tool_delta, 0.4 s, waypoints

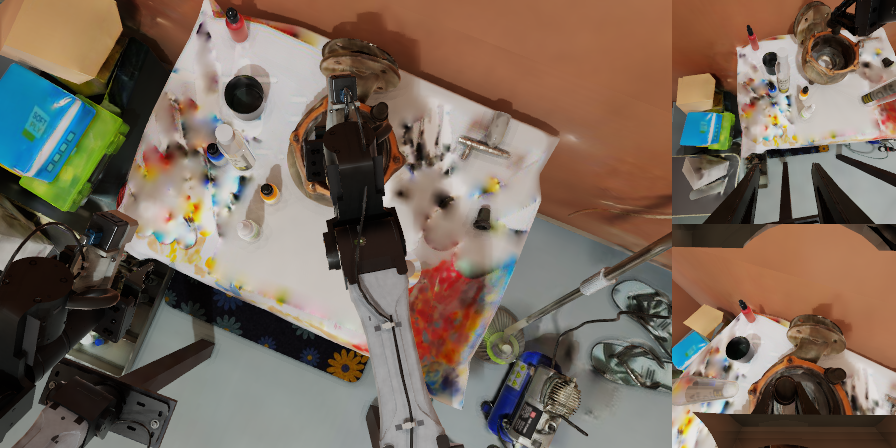R 1 779 224, -16 61 78, 99 9 14, 21. L -247 695 23, 28 80 53, 88 1 -48, 49. Camera 972, 1 100 10, 100 -1 0

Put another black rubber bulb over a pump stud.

R502500518505503498497 L500500500500500500501
